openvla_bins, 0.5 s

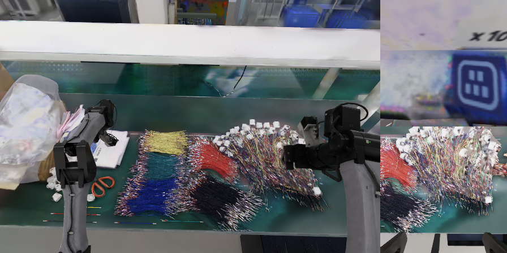R 336 103 615, 1 26 97, 100 3 -2, 92. L -489 48 941, -74 36 57, -12 76 -64, 24. Camera 820, 2 -68 -74

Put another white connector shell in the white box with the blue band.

128 128 128 128 128 128 255 116 136 140 125 144 111 57
